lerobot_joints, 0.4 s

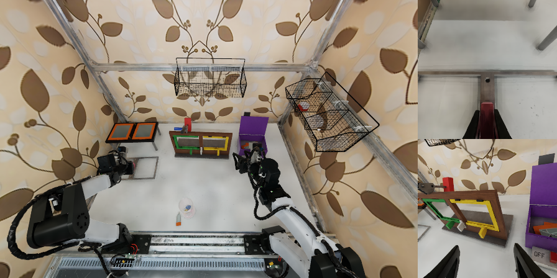R joints 11 59 25 21 -14 12, 340 -200 202, 88 42 -21, 36 -90 -26, 62. L joints 18 88 35 8 11 11, 369 393 57, 73 3 -69, 4 -100 -1, 14. Camera -55 -54 801, 63 0 -78, 0 -100 0
{"right_j1.pos": 10.7, "right_j2.pos": 58.9, "right_j3.pos": 25.4, "right_j4.pos": 21.3, "right_j5.pos": -13.9, "right_j6.pos": 12.2, "right_grip.pos": 63, "left_j1.pos": 17.9, "left_j2.pos": 87.6, "left_j3.pos": 35.5, "left_j4.pos": 7.6, "left_j5.pos": 10.9, "left_j6.pos": 10.6, "left_grip.pos": 14}

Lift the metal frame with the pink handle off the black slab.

{"right_j1.pos": 10.7, "right_j2.pos": 58.9, "right_j3.pos": 25.4, "right_j4.pos": 21.3, "right_j5.pos": -13.9, "right_j6.pos": 12.2, "right_grip.pos": 63, "left_j1.pos": 18.0, "left_j2.pos": 88.9, "left_j3.pos": 34.5, "left_j4.pos": 10.4, "left_j5.pos": 11.0, "left_j6.pos": 10.5, "left_grip.pos": 0}
